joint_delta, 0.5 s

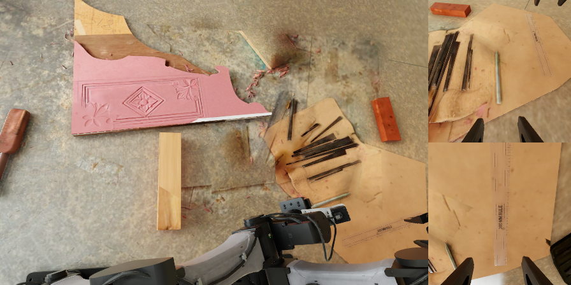R joints -79 125 114 -79 0 -2, 83 -644 109, 1 2 -100, -98 -21 -2, 55. L joints -77 128 90 4 0 -1, 140 -368 97, 19 -80 -56, -97 -23 0, 39. Camera 152 -24 712, 28 -14 -95, -4 -99 14

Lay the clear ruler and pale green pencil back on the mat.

R500490516480507501501 L501464498499499498501
